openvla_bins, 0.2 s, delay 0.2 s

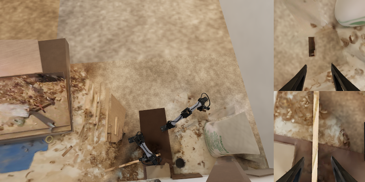R 93 820 2182, -39 40 83, -29 -91 31, 62. L 860 238 2391, 35 52 78, -46 82 -33, 58. Camera 2440, 0 -33 -94

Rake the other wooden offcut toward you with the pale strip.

128 128 129 128 128 128 173 128 128 128 129 128 129 164
